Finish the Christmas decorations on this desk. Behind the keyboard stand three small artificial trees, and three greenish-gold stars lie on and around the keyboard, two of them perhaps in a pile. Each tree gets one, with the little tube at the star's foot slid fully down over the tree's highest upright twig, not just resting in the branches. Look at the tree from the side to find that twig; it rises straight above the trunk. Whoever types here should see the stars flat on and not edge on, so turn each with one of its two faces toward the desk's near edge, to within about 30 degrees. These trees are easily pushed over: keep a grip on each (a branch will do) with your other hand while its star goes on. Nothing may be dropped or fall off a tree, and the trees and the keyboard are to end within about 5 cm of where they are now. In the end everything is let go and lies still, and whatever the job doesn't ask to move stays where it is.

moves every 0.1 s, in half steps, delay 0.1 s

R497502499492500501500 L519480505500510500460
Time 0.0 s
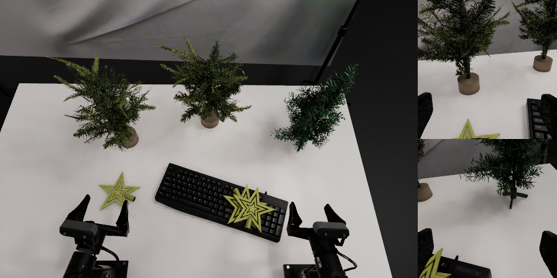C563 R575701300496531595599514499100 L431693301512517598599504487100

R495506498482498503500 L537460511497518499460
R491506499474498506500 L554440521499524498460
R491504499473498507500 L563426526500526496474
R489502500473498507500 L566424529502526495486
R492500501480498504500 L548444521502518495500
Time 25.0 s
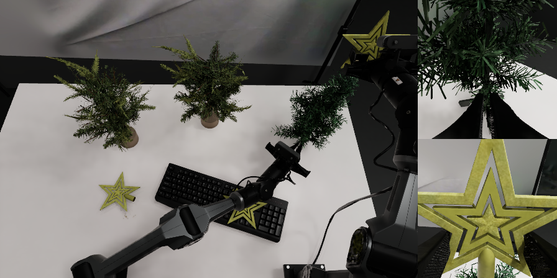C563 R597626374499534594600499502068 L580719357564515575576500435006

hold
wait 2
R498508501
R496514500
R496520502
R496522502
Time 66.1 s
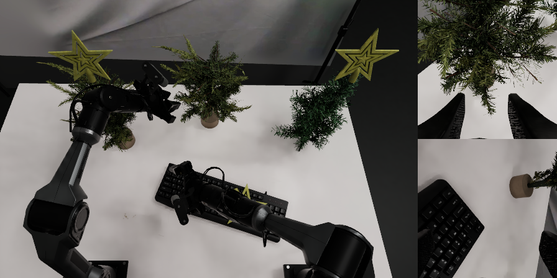C563 R480706318438567542467430564099 L476671370556566549566500425040

R570530480509478458500
R571530479507480458500
R573528479507478458500
R576528480508476456500
R579526481506476456500
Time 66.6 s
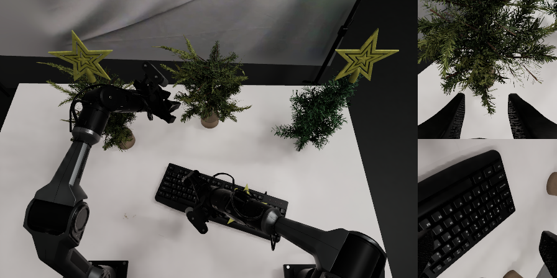C563 R493712313454581536438442552099 L476671370556566549566501425040

R580524480506476456500
R582524479503476455500
R585522480501474456500
R587520480501474456500
R589520479500474457500
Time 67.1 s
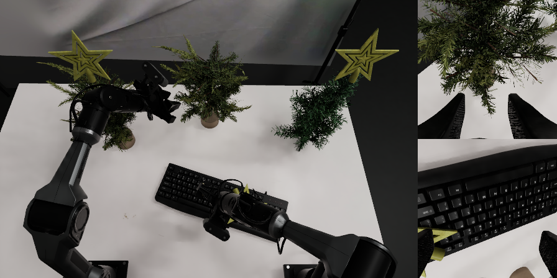C563 R508717308474591531415463538099 L476671370556566549566500425040

R585516480499476460500
R576512484498478464500
R564510487498482468500
R544506491498488479500
R537504491498490484500
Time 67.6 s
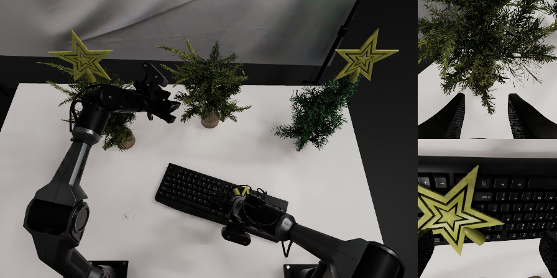C563 R522720305492596528404485525099 L476671370556566549566500425040

R536502492498492486500
R536502494498492486500
R534502494498492486500
R530502494499492487500
R528502495499494487500
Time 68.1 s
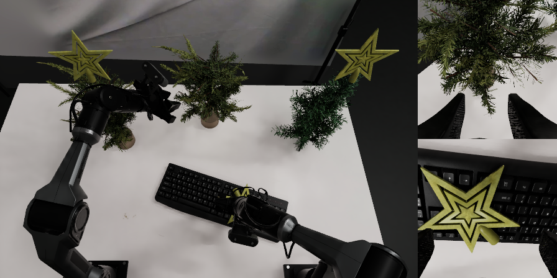C563 R526720303498596527402493519099 L476671370556566549566500425040

R528504495497494488500
R527502493497494488500
R522502495499496492500
R516502496
R512500497
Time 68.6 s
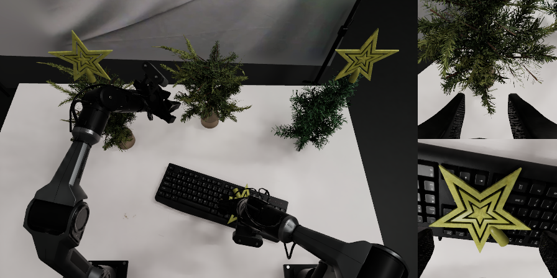C563 R529721303503597526401499516099 L476671370556566549566500425040

R510500498
R510500498
R510500498
R508500499
R506500500
hold
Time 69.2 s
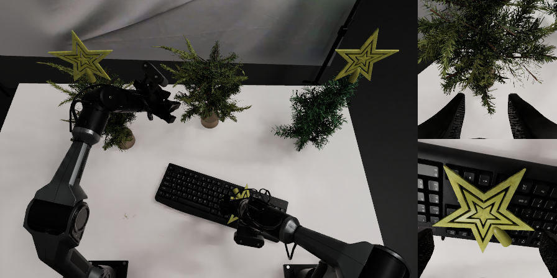C563 R530721302504597526401500516099 L476671370556566549566500425040

hold
hold
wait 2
R500514500 L506506504
R501528502 L510514509
R500548504 L518522517
